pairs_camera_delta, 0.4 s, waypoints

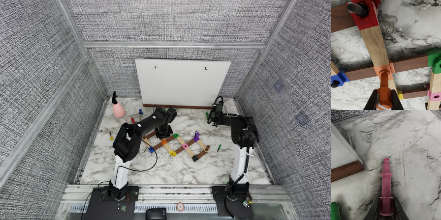R 403 37 1095, 31 -10 95, 91 33 -26, 19. L -9 186 895, 2 68 73, 95 -25 21, 19. Camera 886, 0 -64 -77

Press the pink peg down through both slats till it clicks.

R: rotation rx=-0.1 ry=+0.0 rz=+0.0 grip=-8 | L: position x=+1 y=+2 z=+3 rotation rx=+0.4 ry=+14.0 rz=+16.9 grip=-14
